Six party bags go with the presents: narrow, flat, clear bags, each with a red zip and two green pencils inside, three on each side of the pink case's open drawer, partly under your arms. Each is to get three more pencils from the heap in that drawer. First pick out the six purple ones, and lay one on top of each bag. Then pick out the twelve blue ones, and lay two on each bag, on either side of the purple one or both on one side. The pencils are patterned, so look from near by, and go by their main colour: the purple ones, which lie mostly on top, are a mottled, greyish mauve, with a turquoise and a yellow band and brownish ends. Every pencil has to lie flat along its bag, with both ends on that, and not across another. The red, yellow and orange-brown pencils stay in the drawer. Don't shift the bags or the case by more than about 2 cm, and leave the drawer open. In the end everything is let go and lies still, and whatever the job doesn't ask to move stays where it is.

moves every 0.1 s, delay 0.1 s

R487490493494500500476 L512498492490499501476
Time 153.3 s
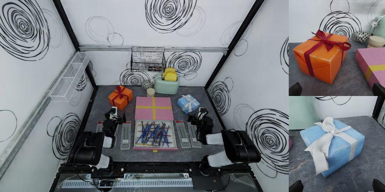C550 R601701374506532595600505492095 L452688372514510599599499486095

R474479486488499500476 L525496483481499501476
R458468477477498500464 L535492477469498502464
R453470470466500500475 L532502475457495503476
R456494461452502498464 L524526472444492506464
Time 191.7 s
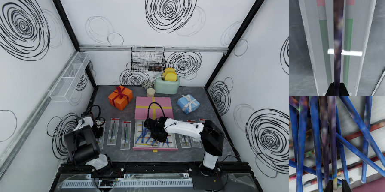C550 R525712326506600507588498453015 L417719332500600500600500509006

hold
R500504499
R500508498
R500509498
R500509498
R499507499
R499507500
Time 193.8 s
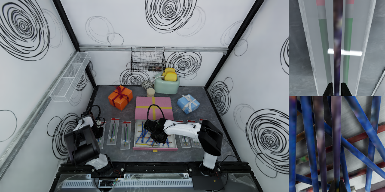C550 R525716325506600508588498453006 L417719331500600500600500509011

R500487500 L503470502
R500481499 L506456505
R500471500 L524449509502501501500
R498462502 L543450507500501500500
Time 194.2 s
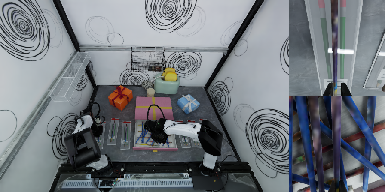C550 R526716325508599507588496453006 L418711332499600501600501508011

R501453506501498503495 L560460505498502499500
R507448508500495503495 L566468503497500499500
R518453513498487502495 L568477504497498499500
R526459518496480501495 L568481506498496499500
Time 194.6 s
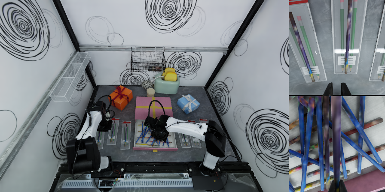C550 R526705326505600508589499455006 L438699336499600501600501497011

R532469522494475501495 L567485509499494500500
R533474523494471501495 L568489512499493500500
R532478522494471502495 L569493513499493500500
R530480522496473503495 L569494514499493500500
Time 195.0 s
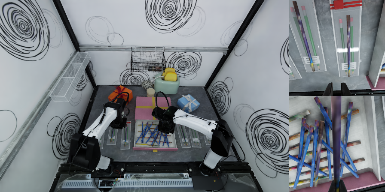C550 R537698334505600503596496472006 L461694339499600500600501492011

R524482519497478504495 L566495514500493499500
R519483517498482504495 L563497513500493499500
R513484514499486504495 L550498510500493500500
R510485513500489504495 L539499508499493500500
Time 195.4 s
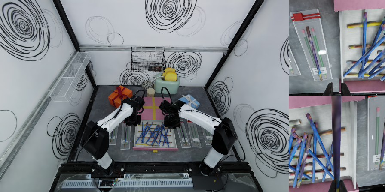C550 R546697339505600499599495488006 L483693343500600501600501492011

R505487509501492504495 L521499504499494500500
R501487506501494504495 L509500502499495500500
R498488503501496504495 L502500501499496500500
R497487503501497504495 L502500501499497500500
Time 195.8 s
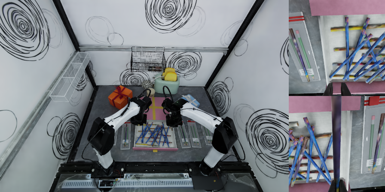C550 R549696341504600498600496495006 L491693344500600500600500495011

R498487503502498504495 L502500501
R498488503502498504495 L503500502
R498489503502499503495 L503500502
R498492503 L502500502
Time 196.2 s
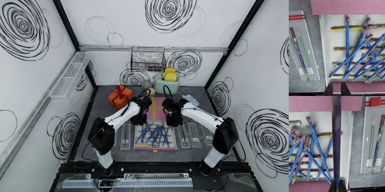C550 R548695342502600499600498496006 L491693344500600500600500497011

R499496502
hold
hold
hold
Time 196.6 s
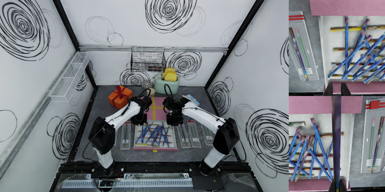C550 R548693342501600500600499497006 L491693344500600500600500497011

hold
R515502495
R529504489
R551509481
R563512477
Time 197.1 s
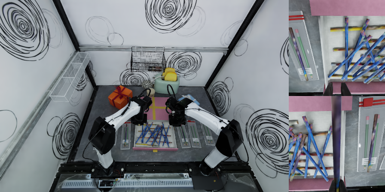C550 R554693340501600500600499495006 L491693344500600500600500497011

R568517476500499500495
R566520477
R563527478501497500495
R561533479501496500495
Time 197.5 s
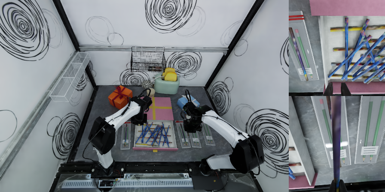C550 R578697331501600499599499490006 L491693344500600500600500497011

R549539484501495500495
R538542489501494500495
R520540498502493500495
R510536503503493500495
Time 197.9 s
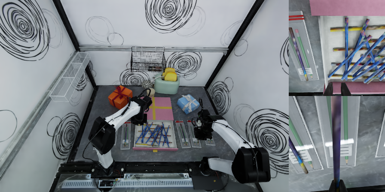C550 R594708323501600497599499487006 L491693344500600500600500497011

R503529507503495500495
R501525506502497500495
R500521504
R500518501
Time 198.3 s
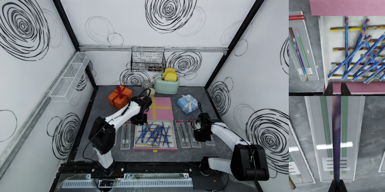C550 R596715324501600500600499492006 L491693344500600500600500497011

R500515500
R500512498
R500510497
R500509496
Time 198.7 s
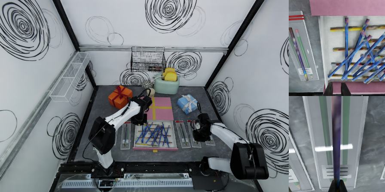C550 R596717326501600502600499492006 L491693344500600500600500497011

R500509495497500500495
R500509495497500500495
R500508495
R500504498
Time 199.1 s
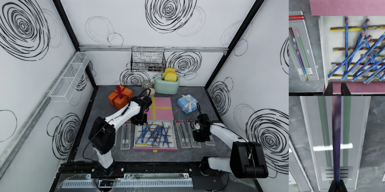C550 R596718325501600500600499492006 L491693344500600500600500497011

hold
hold
hold
hold
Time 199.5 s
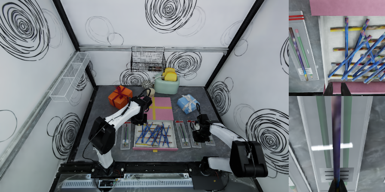C550 R596719324501600500600499492006 L491693344500600500600500497011

R500500500500500500514
R500500499500500500505
hold
hold
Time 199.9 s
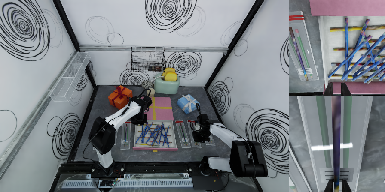C550 R596719324501600500600499492012 L491693344500600500600500497011

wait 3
R500493500
R500486500
R497469502
R494453506
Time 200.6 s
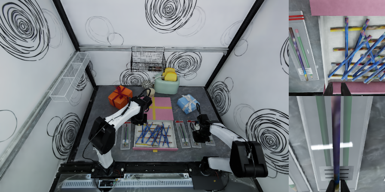C550 R596718324501600499600499492011 L491693344500600500600500497011

R477444511501499500500
R462444511
R447455510496500500500
R441466511495503499500
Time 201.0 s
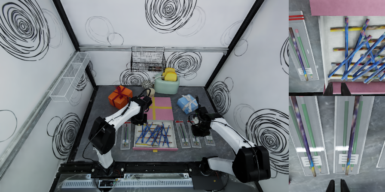C550 R587702331500600505600500499011 L491693344500600500600500497011

R438479513495505499500
R436484517496507499500
R438489520498508499500
R440491521499507499500
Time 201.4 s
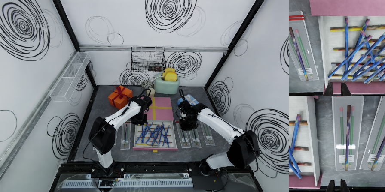C550 R566695337500600501600500503011 L491693344500600500600500497011

R452494516499507499500
R463495512499507499500
R481496505499506499500
R492496501500505499500
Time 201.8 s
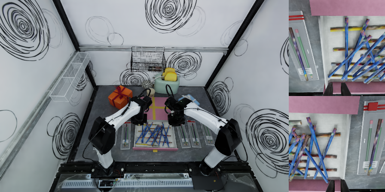C550 R550694342500600500600500500011 L491693344500600500600500497011

R498497499500504499500
R499497499
R499497500
R498497500
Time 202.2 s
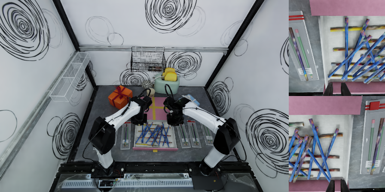C550 R549694342500600500600500497011 L491693344500600500600500497011

R498497500
R499497501
hold
hold
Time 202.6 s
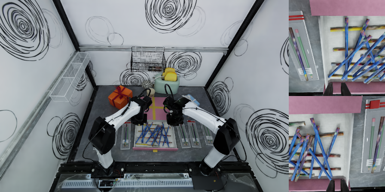C550 R548693342500600500600500496011 L491693344500600500600500497011

hold
hold
R488503491500502500505 L495501500
R476506481500504500505 L490501500
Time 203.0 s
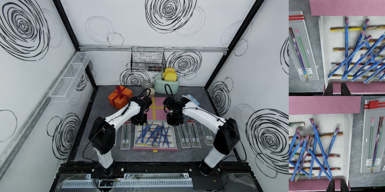C550 R548693342501600500600499496011 L491693344500600500600500497011

R458511467501511500500 L483501500
R448516459502518500500 L477501499
R446525457503528499500 L475499498
R447532458503537499500 L476496499
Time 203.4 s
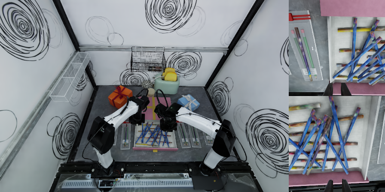C550 R534695331501600501600499491015 L487694345498600497600502498011

R458538468504539499500 L479495499503502498500
R467541476504539499500 L482497499502502499500
R481536489504529500500 L485498499
R491532496503519501500 L487499499
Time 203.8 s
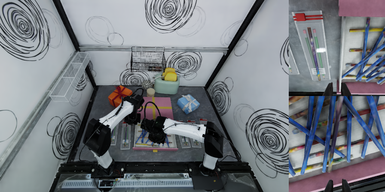C550 R519706319504600503592497462015 L480693345499600498600501498011

R498521502503511501500 L490499498
R500512503502506501500 L493498498
R500507503502504500500 L497497499
R503506502 L497497499
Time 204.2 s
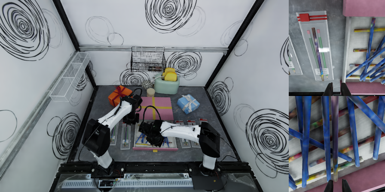C550 R517711318503600504587499451015 L478694345499600497600501497011

R504506501 L497497499
R504506500 L497497499
R504505500 L497498499
R504504500 L498499499
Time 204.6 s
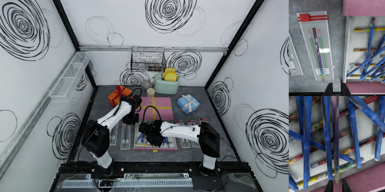C550 R517711319504600505586500450015 L478693345499600499600501497011

R502502500
hold
hold
hold
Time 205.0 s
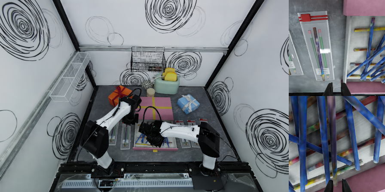C550 R518712319504600505586499449015 L478693344500600499600500497011

R501504499
R501507499
R501508499
R499507500
R498505500
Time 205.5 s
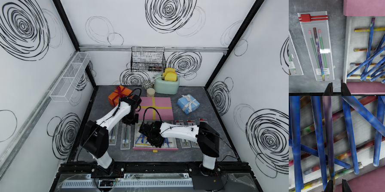C550 R519714318505600505586498449015 L478693344500600499600500497011

R498505500
R499505500
R499506500
R499504500
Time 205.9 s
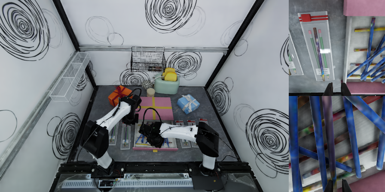C550 R519716318505600505586498449015 L478693344500600499600500497011

R499502500
hold
hold
hold
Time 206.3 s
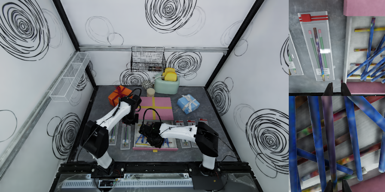C550 R518717319505600505586498449015 L478693344500600499600500497011

R500500499500499500485
R500500499500499500485
R500500499500499500495
R499499500500499501495
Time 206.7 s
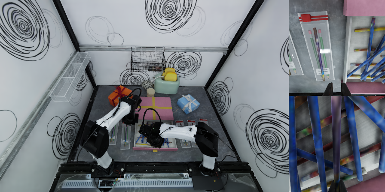C550 R518717319505600505586498449006 L478693344500600499600500497011

R499499500500499501495
R499492500 L504500500
R499486500 L508500500
R500468500 L513500500
R501451501 L518500501
R514439514499489502495 L521499502
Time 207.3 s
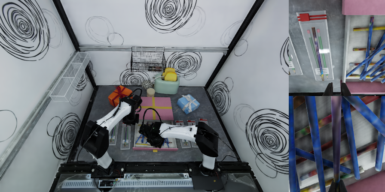C550 R519715318506600505586497449006 L479693344500600500600500496011

R531435525498479503495 L523500503
R552447536496470501495 L522501503
R560460540495464500495 L520502502
R557474537494464501495 L517502502
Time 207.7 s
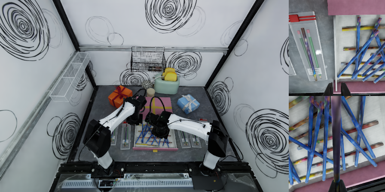C550 R528699328503600505593499462006 L485692344500600501600500496011

R553481534495466502495 L516502501
R540486526496473503495 L514502501
R530487519497479503495 L513502501
R514489507498485504495 L509502501
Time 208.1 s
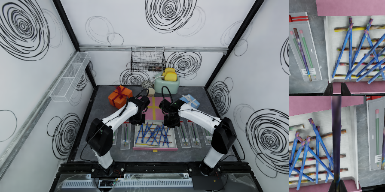C550 R546696341504600500599496485006 L489692344500600501600500496011

R503489501500489504495 L506503501
R498489499500493504495 L504503501
R497489498501496504495 L504503501
R497489498501497504495 L504503501
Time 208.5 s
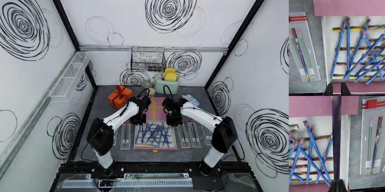C550 R549696343504600499600495494006 L490692344500600501600500497011

R497489499501498504495 L504503501
R497490499501499504495 L503502500
R497492500501499503495 L502501499
R497495501
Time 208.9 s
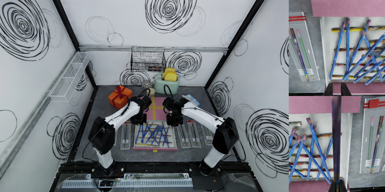C550 R549694342502600499600498497006 L491693344500600500600500497011

R498497502
R499498501
hold
hold
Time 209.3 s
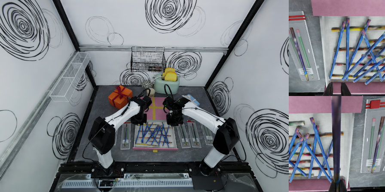C550 R548693342501600499600499497006 L491693344499600500600501498011

hold
R515501498 L506503497500503500510
R531502495 L511505493500506500510
R554506489 L518510490501513500505
R567510486 L522513490501519499500
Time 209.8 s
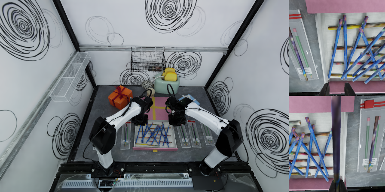C550 R554692341500600500600500496006 L493693343499600499600501494020

R572513485499499499495 L521517492501524499500
R571514485 L518520493500526500500
R570516486499496500495 L515522494500528500500
R570518485499495500495 L513523495501529499500
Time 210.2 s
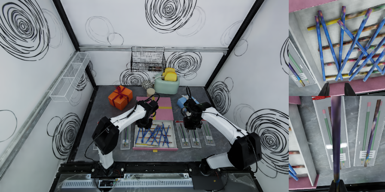C550 R578694336501600500600499490006 L500697339499600500596501473020

R570521486499494500495 L510526496501525499500
R569523485499492500495 L509527498501520499500
R567527486500491500495 L507526501501513499500
R565530487500491500495 L505524503501509499500
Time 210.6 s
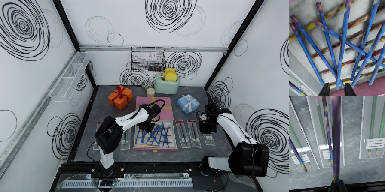C550 R603699330500600499599500486006 L503703337499600499588501452020

R553535491501491500495 L504521504501505498500
R543539494500490500495 L503519503501503498500
R525541498499491500495 L503516503501502499500
R514539500499492500495 L502515502
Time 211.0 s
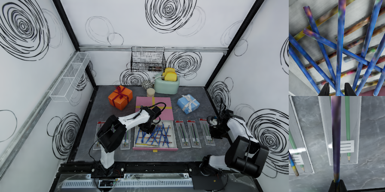C550 R620707326500600499599500487006 L504709338499600500586500449020

R506533502500494500495 L501513502
R504528501500497500495 L500512500
R502523500 L500511500
R501521498 L500511500
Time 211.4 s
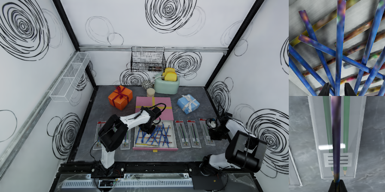C550 R622714327501600501600499493006 L505711339500600500586500449020

R500517497 L500509500
R499514496 L499507499
R499512495497500502495 L499506499
R498512494497500502495 L498506499
